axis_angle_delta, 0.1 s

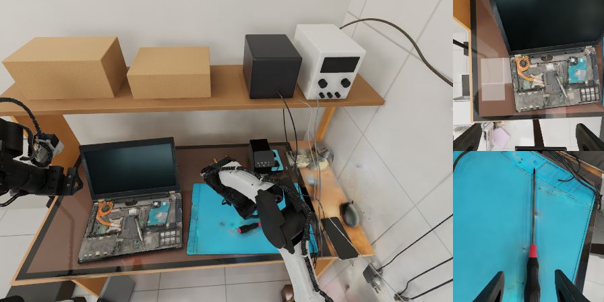R 328 -180 87, 3 -59 -81, -90 -37 24, 51. L 271 360 318, 47 1 -88, 1 -100 0, 94. Camera -102 -63 822, 70 -2 -71, -2 -100 2

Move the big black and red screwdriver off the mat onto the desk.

right position: -1.5 0.6 -0.9; rotation: 0.43 -0.28 -0.86 5.5; gripper: 5.0
left position: 0.0 0.0 0.0
